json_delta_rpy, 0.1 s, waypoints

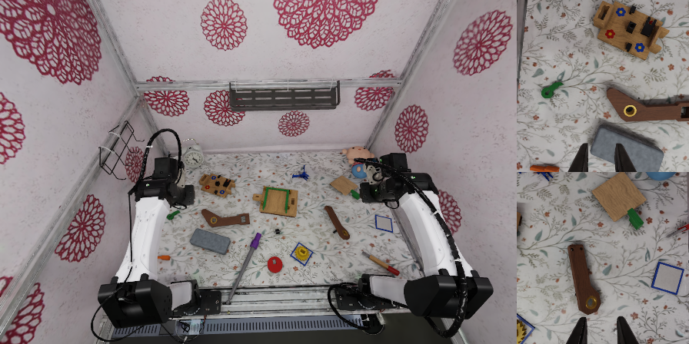R 285 -325 244, 45 -2 -89, -2 -100 1, 21. L 305 327 241, 50 3 -87, 3 -100 -1, 21. Camera -133 65 891, 64 -1 -77, -3 -100 -1

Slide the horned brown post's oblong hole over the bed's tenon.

{"right": {"position": {"x": -3.7, "y": 1.3, "z": 8.3}, "rotation": {"roll": 0.1, "pitch": -0.7, "yaw": 0.7}, "grip": 0.20}, "left": {"position": {"x": -13.7, "y": -5.9, "z": 9.9}, "rotation": {"roll": -0.5, "pitch": 1.5, "yaw": -1.5}}}
